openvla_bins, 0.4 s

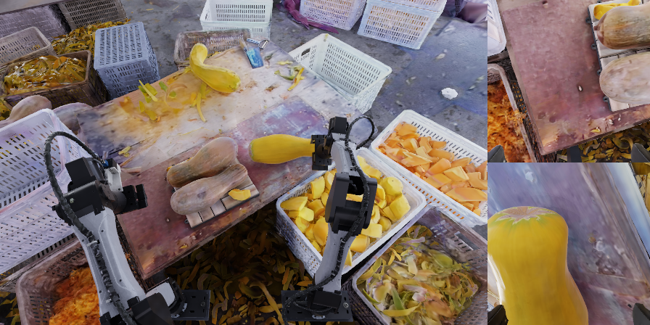R 279 -31 1023, -17 10 98, -1 99 -11, 93. L -331 112 727, -8 14 99, 96 -26 11, 93. Camera 927, -3 -56 -83

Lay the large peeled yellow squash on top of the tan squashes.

128 128 129 127 128 128 255 128 128 128 128 128 128 255
